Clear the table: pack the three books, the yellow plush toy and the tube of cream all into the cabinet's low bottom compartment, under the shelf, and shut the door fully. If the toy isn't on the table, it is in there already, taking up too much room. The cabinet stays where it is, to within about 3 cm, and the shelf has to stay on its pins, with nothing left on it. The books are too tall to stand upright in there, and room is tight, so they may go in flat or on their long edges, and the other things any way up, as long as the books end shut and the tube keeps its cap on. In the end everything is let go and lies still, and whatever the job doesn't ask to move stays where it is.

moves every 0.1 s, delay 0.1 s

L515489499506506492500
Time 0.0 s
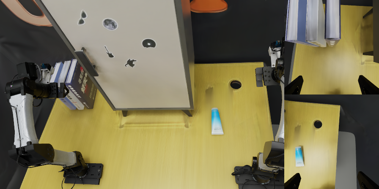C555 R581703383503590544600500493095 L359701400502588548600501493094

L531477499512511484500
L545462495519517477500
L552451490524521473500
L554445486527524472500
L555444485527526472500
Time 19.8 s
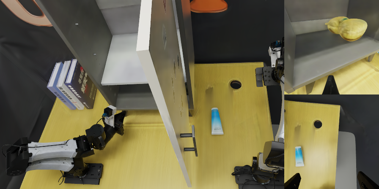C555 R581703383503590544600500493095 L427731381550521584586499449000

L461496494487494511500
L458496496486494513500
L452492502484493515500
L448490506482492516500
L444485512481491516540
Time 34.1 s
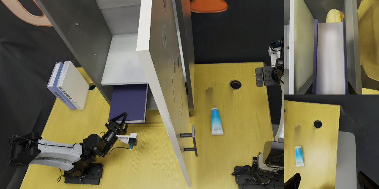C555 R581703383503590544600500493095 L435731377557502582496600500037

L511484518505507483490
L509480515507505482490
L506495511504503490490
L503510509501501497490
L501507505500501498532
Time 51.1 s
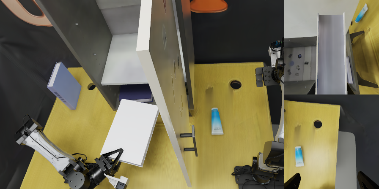C555 R581703383503590544600500493095 L436714328574501567495600504031

L496481507497495495490
L496480506496496495490
L497480506496496494490
L498484504496497495490
L499490501498499497490
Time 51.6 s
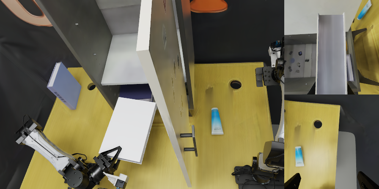C555 R581703383503590544600500493095 L435711330571500570499600502031

L501496499
L502499498
L502501497
L502501497
L502501498
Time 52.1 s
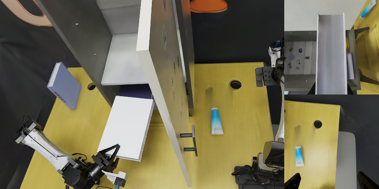C555 R581703383503590544600500493095 L434709331570499571500600501031

L502501498
L502501498
L502501498
L501501498
hold
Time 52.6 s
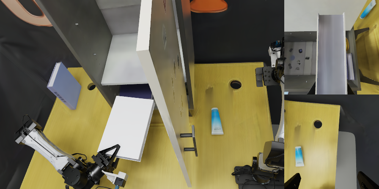C555 R581703383503590544600500493095 L435709330571499571500600501031

hold
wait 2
L506498508501502499490
L511494517501504497490
L513494533502502495490
L511495543503500493490
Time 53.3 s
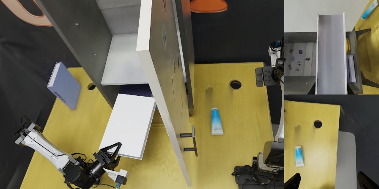C555 R581703383503590544600500493095 L437708336571498571501600502031

L509497549504500492490
L509495549504501491490
L508493547503503489490
L507491544503504487490
L505492541502505486490
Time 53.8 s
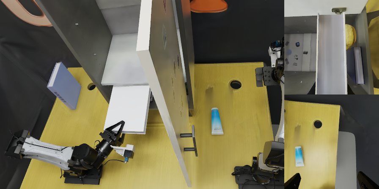C555 R581703383503590544600500493095 L437711361562493578502600507031

L504493540501506486490
L503490538500507484490
L502484537501508481490
L504486534501508483490
L505489531503507486490
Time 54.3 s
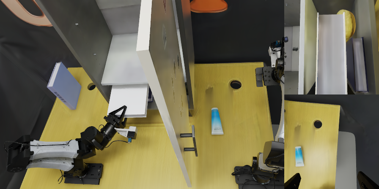C555 R581703383503590544600500493095 L436720382560498580499600503031

L506494526503506488490
L506494523504504489490
L503500517503502491490
L499512515500499496490
L498509509500499497532
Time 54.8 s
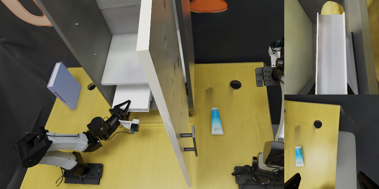C555 R581703383503590544600500493095 L438729391561502579497600500031

L497506505499499498532
L496505503499499499527
L496509501
L496512501497499501500
L496515501496499502500
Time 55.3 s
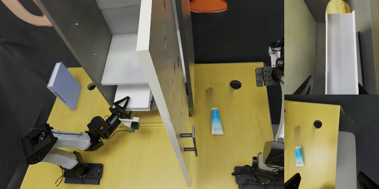C555 R581703383503590544600500493095 L438727393561497579501600503061

L496515501496499503500
L497515501496499503500
L497514500496499502500
L498513499496500502500
L498509499497500502500
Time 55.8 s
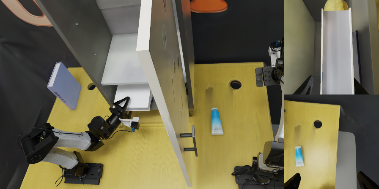C555 R581703383503590544600500493095 L437729393561500579500600501061

L499504500
hold
hold
L500497500
L500497500
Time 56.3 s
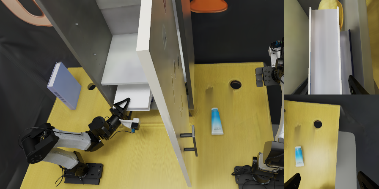C555 R581703383503590544600500493095 L437731393561502580498600498061

L500496500
L500496500
L501497499
L501498500
hold
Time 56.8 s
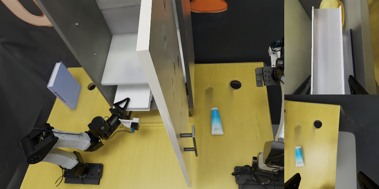C555 R581703383503590544600500493095 L437731393560502580499600499061

hold
L494503494500493501500
L487506488499486503500
L484507477498482504500
L483508471497481505500
L484502476496482506500
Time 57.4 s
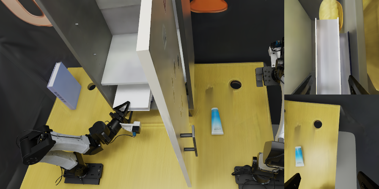C555 R581703383503590544600500493095 L437730385555502583498600498061

L486498484496483507500
L493487495496487506500
L503478501496492504500
L508479512497496501500
L509484520499499500500
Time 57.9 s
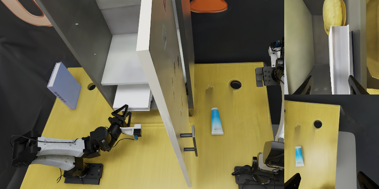C555 R581703383503590544600500493095 L438722381546506588497600495061

L508494528
L508498533500500500500
L505500538500498501500
L501501539500496502500
L500499528501496501500
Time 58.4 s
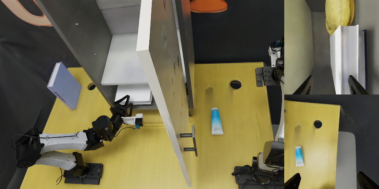C555 R581703383503590544600500493095 L439722393545509589497600492061

L501497515
L501497506
L501497505
L501497505
L500497505
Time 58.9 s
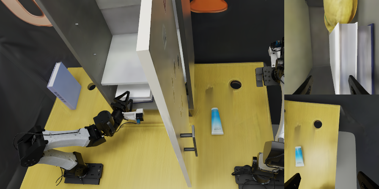C555 R581703383503590544600500493095 L439723396543508590496600492061

L500496505
L500496503
L500497502
L499497501
L499497501
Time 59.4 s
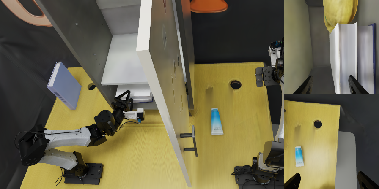C555 R581703383503590544600500493095 L439722397543508590495600493061

L499497501
L499497501
L499497501
L499497501
L499497501
L500498500
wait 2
L492501486498497501500
L484504472496495503500
L473503464493494502500
L467509460489496501500
L457519469485496502500
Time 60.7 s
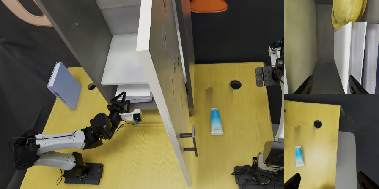C555 R581703383503590544600500493095 L434714389538505592504600493061

L454527474482497503500
L451530480479498502500
L451531484476499501500
L449527491473496499500
L449521496471494496500
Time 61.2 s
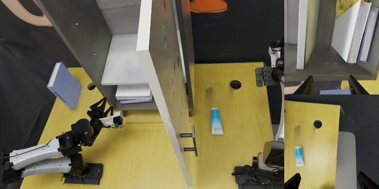C555 R581703383503590544600500493095 L413710384532516593518596477061

L450518501469492493500
L452521503468492492500
L456524506467491491519
L461522506467491488519
L467520510467490485514
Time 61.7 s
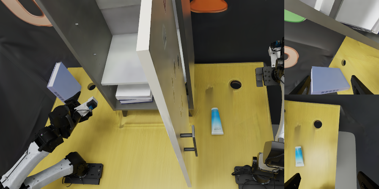C555 R581703383503590544600500493095 L387703391512534593543583464079

L470521514466489482500
L470521519467488479500
L470520521468487476500
L470519524470486473500
L471518526471485470500
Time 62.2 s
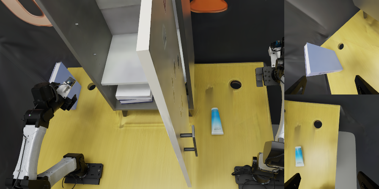C555 R581703383503590544600500493095 L365701406495560580572558461083

L472519526473484469500
L473519525475484468500
L476519522478484469500
L478520521480485470500
L482522517482487472500
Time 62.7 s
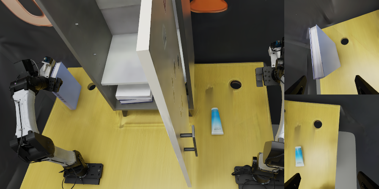C555 R581703383503590544600500493095 L343703424495577564594526477083

L485522515484488473500
L490520511487491478500
L494517510490494483500
L505516502492498486500
L513514495493500489500
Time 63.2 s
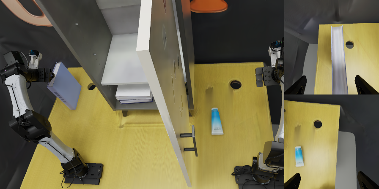C555 R581703383503590544600500493095 L330705434498581558599509491083

L517514490493502490500
L518513490493502491500
L518513491493503491500
L517512491494503491500
L515511493494503492500
